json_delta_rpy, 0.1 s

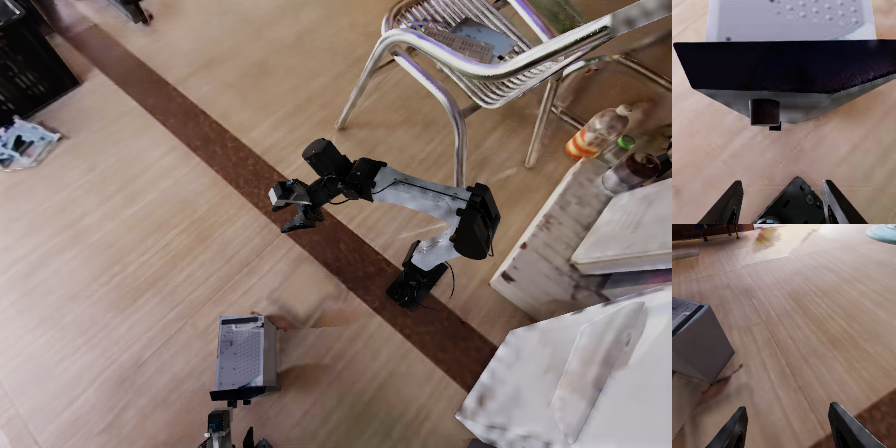R 318 -145 254, 37 80 -47, 91 -41 2, 59. L 71 244 161, 41 -40 -82, -70 -71 1, 58. Camera -18 32 971, 29 -32 -90, -74 -67 0

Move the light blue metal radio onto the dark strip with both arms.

{"right": {"position": {"x": -0.6, "y": 9.2, "z": -4.3}, "rotation": {"roll": -1.7, "pitch": -0.8, "yaw": 3.7}, "grip": 0.63}, "left": {"grip": 0.62}}
